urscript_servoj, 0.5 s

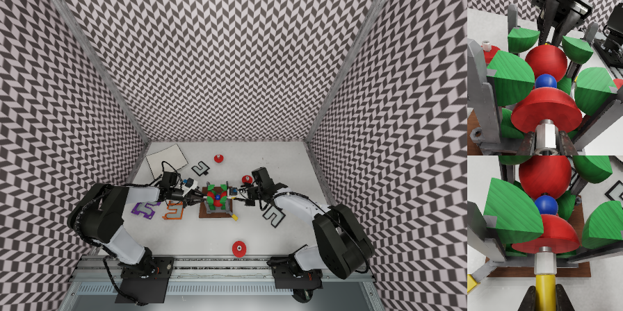R joints 27 87 45 -14 -36 -60, 269 -60 101, 16 73 -66, 97 1 25, 15. L joints -10 101 39 0 72 49, 268 95 96, -3 -97 -25, -98 -2 20, 19. Camera -45 -55 799, 63 1 -77, 0 -100 -1
servoj([0.4627, 1.5143, 0.7921, -0.2423, -0.6204, -1.0481]) # right
rq_move(212) # right
servoj([-0.1688, 1.7668, 0.6756, 0.0079, 1.2648, 0.8590]) # left
rq_move(202) # left

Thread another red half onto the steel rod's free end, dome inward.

servoj([0.4627, 1.5143, 0.7921, -0.2414, -0.6190, -1.0481]) # right
rq_move(255) # right
servoj([-0.1776, 1.7676, 0.6802, 0.0232, 1.2537, 0.8619]) # left
rq_move(241) # left
